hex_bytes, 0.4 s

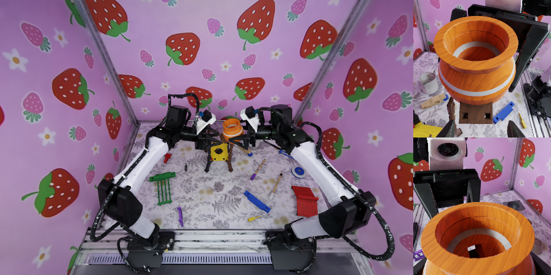R 107 511 452, -93 26 24, 26 5 96, 84. L 39 530 437, 95 29 5, 10 -14 -99, 51. Camera 882, -1 77 64, 100 1 0

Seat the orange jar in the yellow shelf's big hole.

8008008008008008008B58097F98977FB80B80F751
